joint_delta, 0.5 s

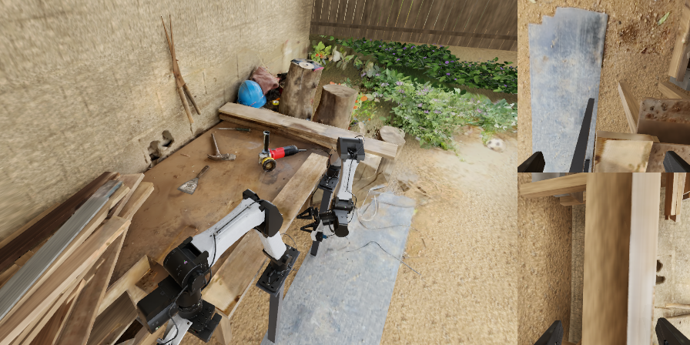R joints 113 127 52 -6 71 -3, 21 47 -4, 85 42 -33, 34 4 94, 74. L joints 79 107 108 -83 -2 -17, 68 678 207, -1 13 -99, 100 9 0, 91. Camera -208 813 929, 40 -66 -63, -86 -51 0

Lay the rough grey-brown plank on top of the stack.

R498501505458595516499 L500500500500500500501
